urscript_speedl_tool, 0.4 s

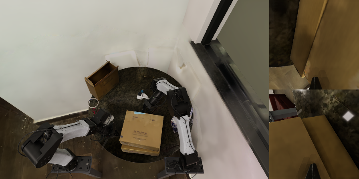R 77 984 428, -59 61 -53, 53 79 32, 0. L -81 966 277, 65 76 -6, 76 -63 18, 0. Camera 1114, 2 85 53, 100 -2 0

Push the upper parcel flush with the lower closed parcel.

speedl(in_tool([0.000, 0.001, -0.002, 0.01, 0.00, 0.00]), a=5) # right
rq_move(255) # right
speedl(in_tool([0.001, 0.001, -0.001, 0.00, 0.01, 0.01]), a=5) # left
rq_move(255) # left
